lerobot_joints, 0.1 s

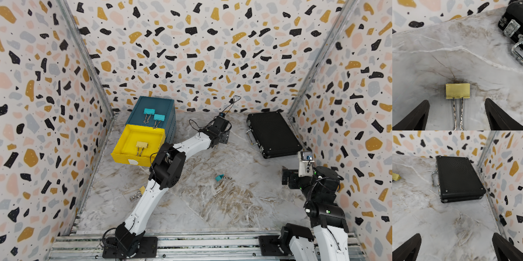R joints -13 27 32 -32 -4 -12, 233 -347 210, 88 -14 -46, -7 -98 16, 89. L joints -41 141 117 -20 -14 -14, 522 -76 81, 70 -26 -67, -33 -94 2, 71. Camera -147 76 874, 66 -3 -75, -1 -100 3
{"right_j1.pos": -12.9, "right_j2.pos": 27.5, "right_j3.pos": 31.9, "right_j4.pos": -32.5, "right_j5.pos": -3.9, "right_j6.pos": -11.7, "right_grip.pos": 100, "left_j1.pos": -41.0, "left_j2.pos": 141.1, "left_j3.pos": 117.5, "left_j4.pos": -20.3, "left_j5.pos": -14.4, "left_j6.pos": -14.2, "left_grip.pos": 79}

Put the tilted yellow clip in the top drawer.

{"right_j1.pos": -12.9, "right_j2.pos": 27.5, "right_j3.pos": 31.9, "right_j4.pos": -32.5, "right_j5.pos": -3.9, "right_j6.pos": -11.7, "right_grip.pos": 100, "left_j1.pos": -41.4, "left_j2.pos": 143.0, "left_j3.pos": 118.2, "left_j4.pos": -19.7, "left_j5.pos": -15.9, "left_j6.pos": -14.3, "left_grip.pos": 80}
